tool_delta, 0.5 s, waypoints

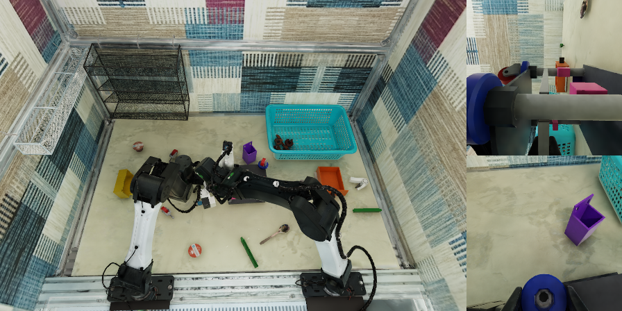R -7 856 549, 9 59 81, 99 0 -10, 37. L 6 901 510, 99 0 -16, 1 100 1, 6. Camera 982, 1 82 57, 100 -1 0

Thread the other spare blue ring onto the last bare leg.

R506502492500502499493 L500500500500500500494
